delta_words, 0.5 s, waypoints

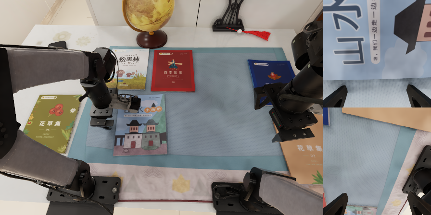R 260 403 195, -1 100 0, 16 0 -99, 92. L -192 531 290, -1 100 -2, 1 -2 -100, 92. Camera 545, -2 86 51, 100 2 0

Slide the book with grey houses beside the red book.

R right 0 tipaway 0 open 1 L right 23 up 3 away 6 tipaway 1 open 1
